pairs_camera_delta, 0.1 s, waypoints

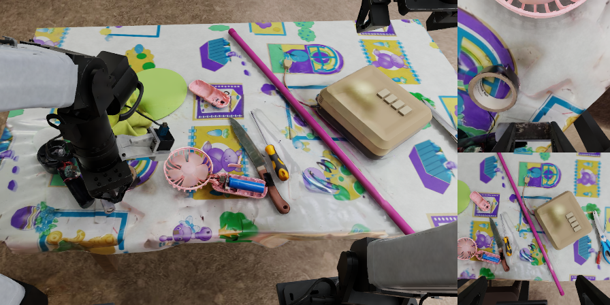R 217 -166 435, -9 13 99, 99 -5 10, 95. L -199 63 584, -6 62 78, 49 70 -52, 37. Camera 570, 6 -57 -82

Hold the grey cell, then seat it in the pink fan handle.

R: position x=-6 y=+1 z=+1 grip=-7 | L: position x=+17 y=-21 z=-21 rotation rx=-0.5 ry=-9.1 rz=-23.3 grip=-11
